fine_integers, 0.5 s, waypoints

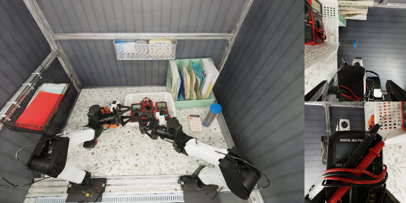R 249 -8 206, 40 90 -16, -6 -15 -99, 66. L 329 72 213, 28 -96 -4, 5 -3 100, 85. Camera -119 -49 873, 63 -1 -78, -3 -100 0
24859,-785,20637,-17065,3609,-3135,6597,32920,7232,21333,15979,2600,1891,8518

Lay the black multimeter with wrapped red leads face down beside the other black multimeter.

25277,-653,22423,-15679,3258,-3040,2542,31869,5216,22242,15616,2432,2172,8678
